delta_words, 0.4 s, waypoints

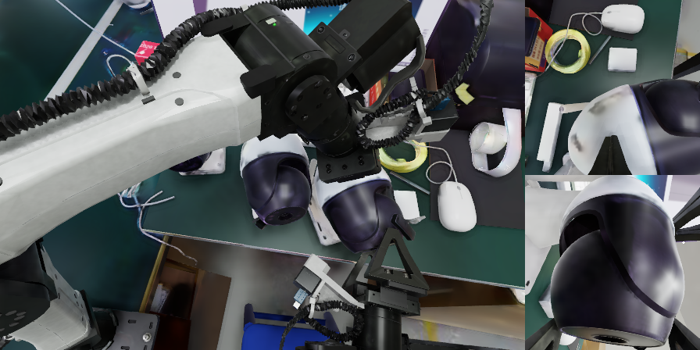R 153 418 81, 24 7 97, 4 -100 6, 84. L 126 353 191, 53 84 8, 2 8 -100, 0. Camera 554, -4 90 43, 100 5 0

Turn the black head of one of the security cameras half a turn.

R right 0 tipright 1 close 4 L left 18 down 22 near 8 tipnear 3 ccw 1 tipleft 6
